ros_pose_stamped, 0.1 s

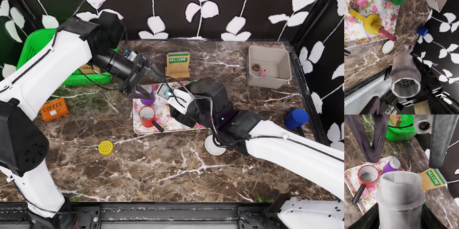R 322 -22 184, 67 51 -55, 75 -49 45, 49. L 332 38 226, -18 -80 -58, 34 -60 72, 65. Camera -3 -2 719, 45 -1 -89, 0 -100 1
right_pose: {position: {x: 0.3222, y: -0.0224, z: 0.1845}, orientation: {x: -0.721, y: -0.505, z: -0.474, w: 0.018}}
right_gripper: {position: 0.0489}
left_pose: {position: {x: 0.3324, y: 0.0379, z: 0.2260}, orientation: {x: 0.881, y: 0.116, z: -0.157, w: 0.431}}
left_gripper: {position: 0.0648}

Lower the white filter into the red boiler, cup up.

right_pose: {position: {x: 0.3221, y: -0.0223, z: 0.1845}, orientation: {x: -0.721, y: -0.506, z: -0.474, w: 0.019}}
right_gripper: {position: 0.0360}
left_pose: {position: {x: 0.3323, y: 0.0252, z: 0.2202}, orientation: {x: 0.883, y: 0.107, z: -0.152, w: 0.432}}
left_gripper: {position: 0.0655}
